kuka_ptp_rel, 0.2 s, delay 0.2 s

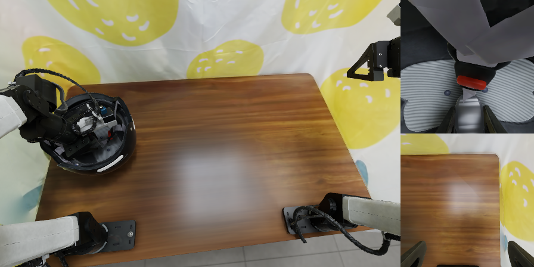R joints -12 78 97 -84 -6 -10, 277 -349 298, 44 2 -90, 0 -100 -2, 94. L joints 13 85 52 -53 14 74, 252 330 60, 11 -22 -97, -87 -48 1, 33. Camera 19 55 580, 43 -7 -90, -8 -100 4

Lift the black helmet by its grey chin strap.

L: PTP_REL {A1 -0.32, A2 -2.28, A3 6.13, A4 -6.51, A5 0.38, A6 -0.45}
L: GRIP(0.0)
